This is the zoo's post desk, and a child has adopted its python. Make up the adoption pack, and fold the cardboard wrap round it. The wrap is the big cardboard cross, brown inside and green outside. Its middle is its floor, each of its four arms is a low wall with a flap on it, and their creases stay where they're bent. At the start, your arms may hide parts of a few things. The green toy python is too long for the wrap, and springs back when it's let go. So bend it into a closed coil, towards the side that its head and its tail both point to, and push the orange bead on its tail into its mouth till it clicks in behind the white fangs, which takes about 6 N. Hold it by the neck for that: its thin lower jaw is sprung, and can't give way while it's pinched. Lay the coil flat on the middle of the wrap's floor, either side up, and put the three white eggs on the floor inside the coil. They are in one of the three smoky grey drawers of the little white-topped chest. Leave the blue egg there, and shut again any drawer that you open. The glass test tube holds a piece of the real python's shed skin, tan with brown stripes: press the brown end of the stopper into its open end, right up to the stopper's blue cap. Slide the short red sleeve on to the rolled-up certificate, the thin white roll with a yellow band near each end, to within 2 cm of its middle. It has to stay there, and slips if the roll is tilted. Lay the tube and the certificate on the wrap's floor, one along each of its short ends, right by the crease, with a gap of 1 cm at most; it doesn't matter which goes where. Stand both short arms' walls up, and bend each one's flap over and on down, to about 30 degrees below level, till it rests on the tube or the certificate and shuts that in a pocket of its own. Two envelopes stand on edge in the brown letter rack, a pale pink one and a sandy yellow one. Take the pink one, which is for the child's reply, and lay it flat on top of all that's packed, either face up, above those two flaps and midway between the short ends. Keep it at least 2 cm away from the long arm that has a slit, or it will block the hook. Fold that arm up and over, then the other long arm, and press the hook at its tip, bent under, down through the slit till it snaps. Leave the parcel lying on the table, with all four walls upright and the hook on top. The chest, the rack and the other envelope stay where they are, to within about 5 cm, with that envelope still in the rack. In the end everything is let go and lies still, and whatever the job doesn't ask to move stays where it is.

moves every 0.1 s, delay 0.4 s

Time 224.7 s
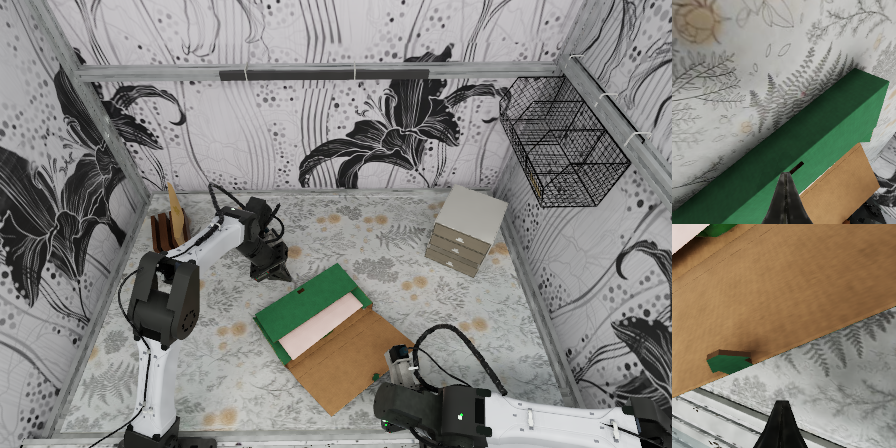C551 R527715303465583544593527523000 L470717377553584486584450520000

R481471530508506509500 L519495497505502494500
R479464526505502505500 L513488504505500494500
R475456522503498504500 L509483508505499494500
R471451519501497505500 L508481507505499494500
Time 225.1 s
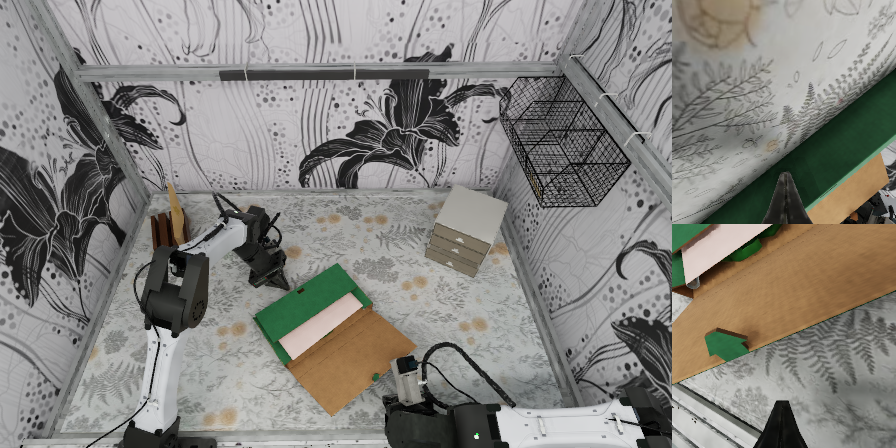C551 R526716306457571556590535525000 L472725372554581477584450520000

R468448525499496503500 L508481506505500494500
R465444531498496502500 L508481505504500495500
R459444539498496501500 L507482504504500495500
R457448541498495501500 L506483504503500496500
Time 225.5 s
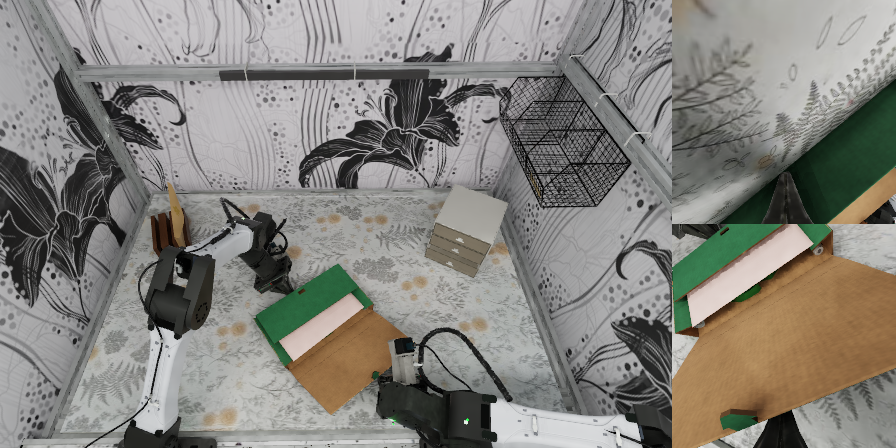C551 R523708314460570560592534521000 L474727372554581478584449519000

R456459543497494500500 L504485503503500497500
R456464544497494501500 L502492502
R456474544498494501500 L501497501
R457481544498495501500
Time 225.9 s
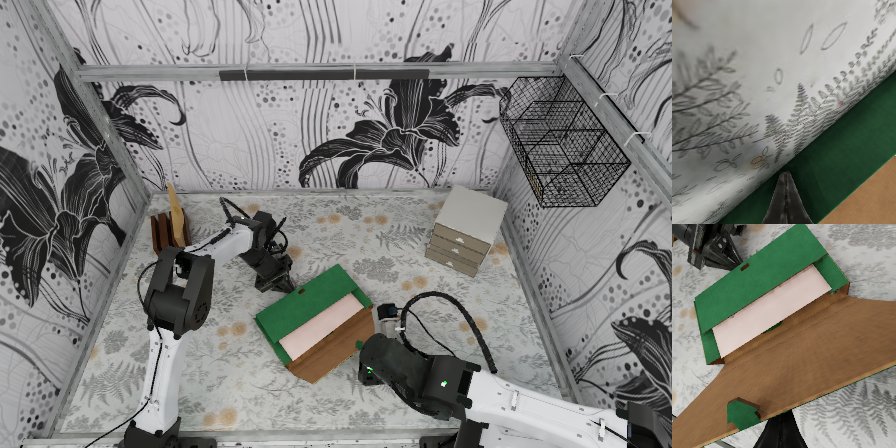C551 R513695326464575556593532518000 L475724372557580479582446518000

R460491540498496501500
R462497538498496501500
R465505535498496501500
R467510534498497501500
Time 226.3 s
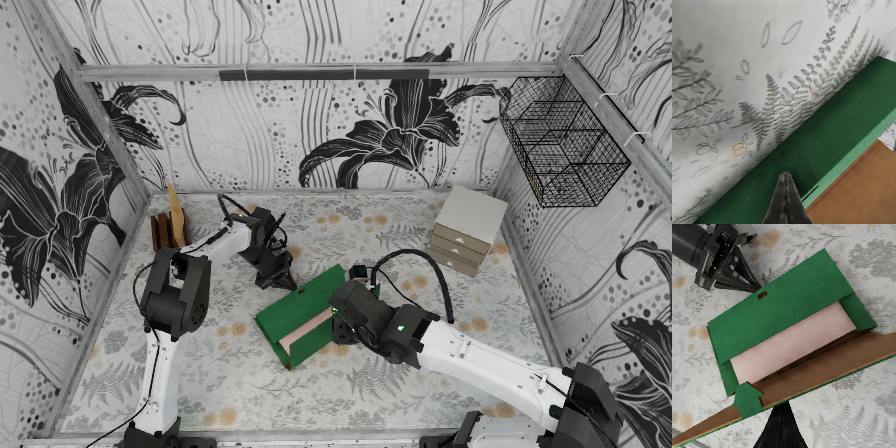C551 R502690340467580550594529517000 L476722373558579481581444517000

R469514533498497500500
R469517532497498500500
R470520531497498500500 L499502500
R472524528497498500500 L499502500
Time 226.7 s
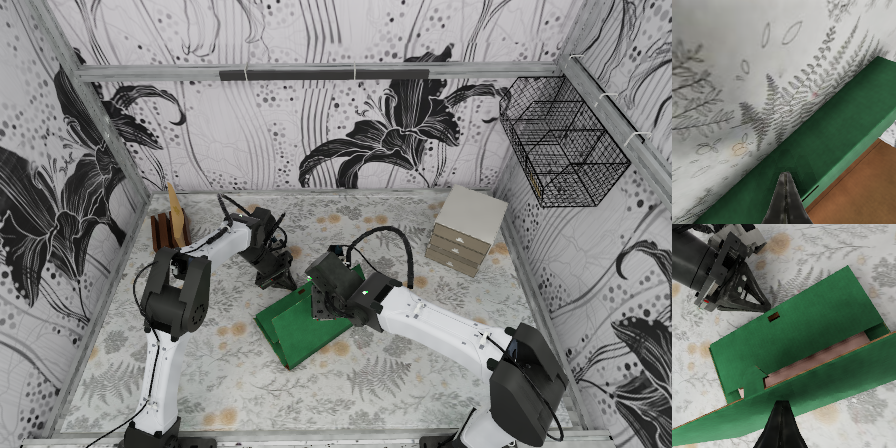C551 R493694352469584545595526516000 L476722373558579481581444517000

R476528523 L499502500
R479530521 L499502500
R483518516502498503500 L499503500
R486506512502498504500 L499503500
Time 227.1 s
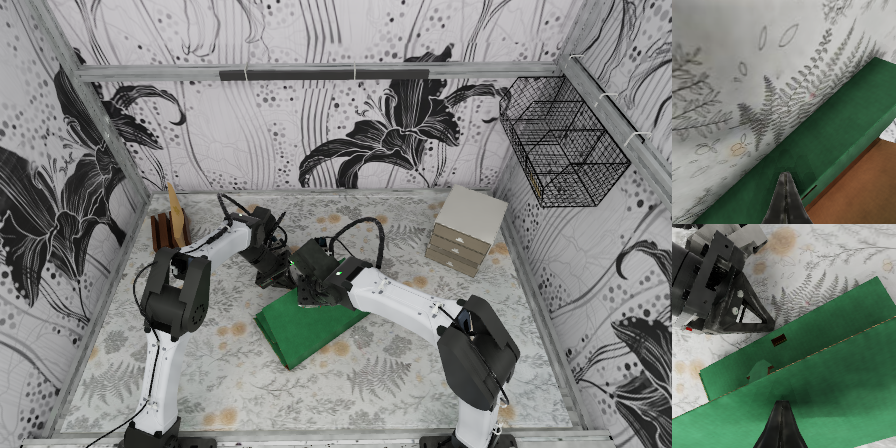C551 R485704361472587540596523515000 L476722373558579481581444517000

R488497510503498504500 L499503500
R489494509503499504500 L499503500
R491495508503499503500 L499503500
R492495508503499503500 L499503500
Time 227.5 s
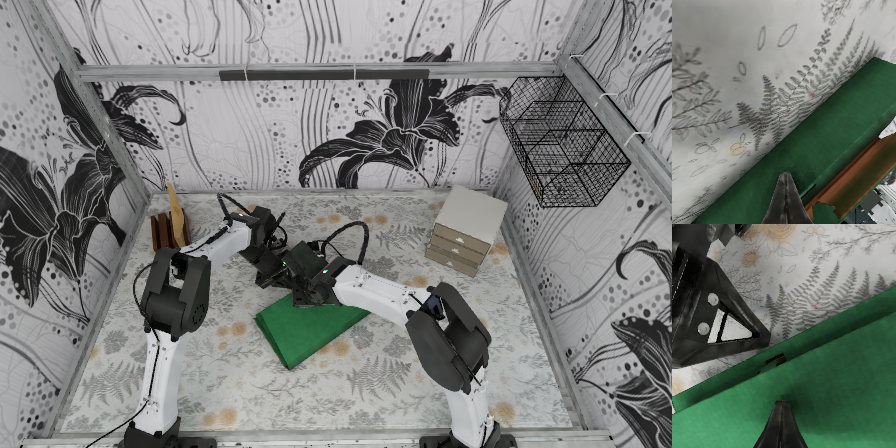C551 R483713364474589537596522515000 L476722373558579481581444517000

R493495506502499502500 L499502500
R495495505 L499502500
R497497503 L500502499
L500502499
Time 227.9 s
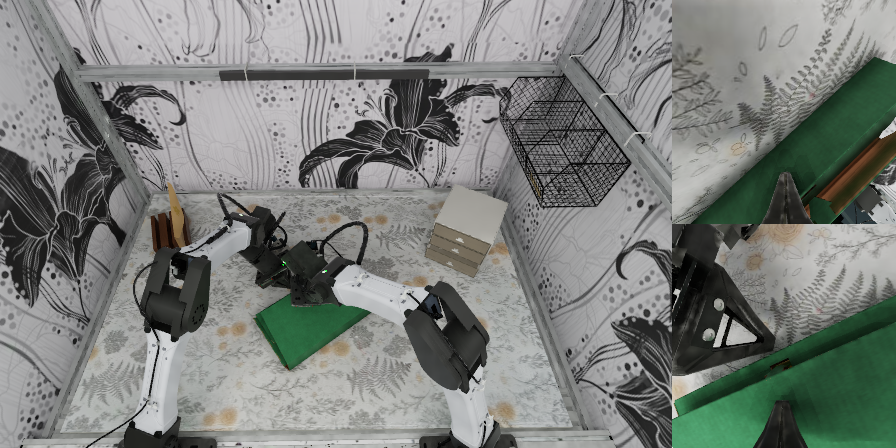C551 R481712365472588538596524516000 L476722373558579481581444517000

R501502499 L500502499
R502502499 L499502499
R501502499 L500502499
R501502499 L500502499
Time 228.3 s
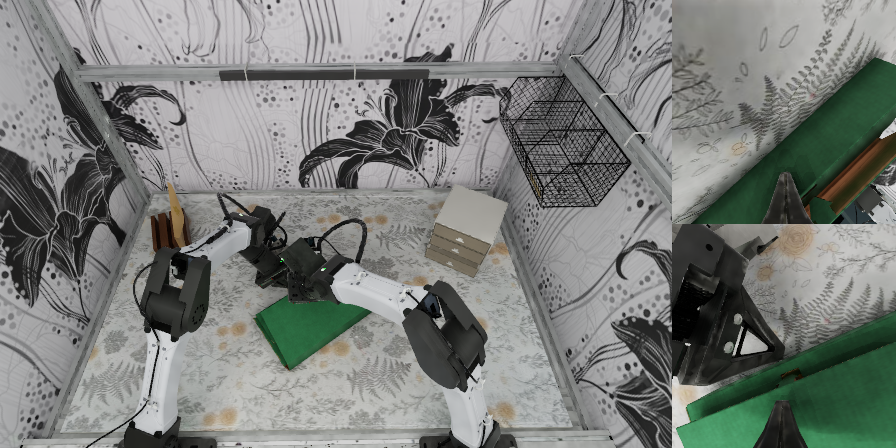C551 R480711366470587539595525517000 L475722373558579481581444517000

R501501499 L500502499
L500502500
L500502500
L500502499
L500502499
R501506500 L499502500
R500510500 L499502500
R500515500
R500517500
R501518500
R501519499
R501519499 L495495504
R502517498 L490491509
